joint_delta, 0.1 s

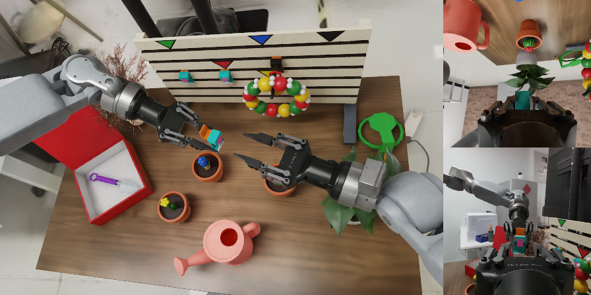R joints -58 25 -7 113 55 12 -34, 395 -53 295, 34 94 0, 94 -34 0, 40. L joints -19 -40 79 -85 113 10 -65, 415 16 255, -30 -86 -42, 95 -32 -3, 26. Camera 162 -186 857, 36 28 -89, 11 -96 -26

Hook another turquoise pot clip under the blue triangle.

R500500500500500500500501 L493490494507504506495474
